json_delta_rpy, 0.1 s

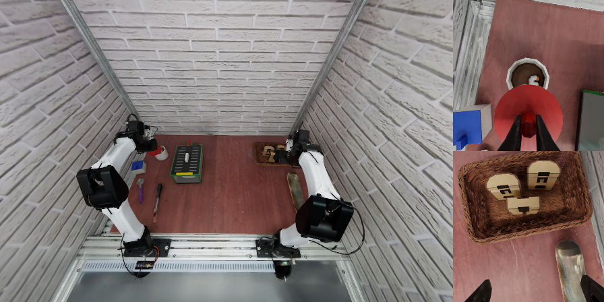R 386 -383 190, 45 -8 -89, -16 -99 1, 94. L 494 390 152, 50 9 -86, 17 -99 0, 16. Camera -52 -55 810, 62 -1 -78, 0 -100 1

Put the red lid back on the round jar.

{"left": {"position": {"x": 2.8, "y": 0.2, "z": -1.1}, "grip": 0.12}}
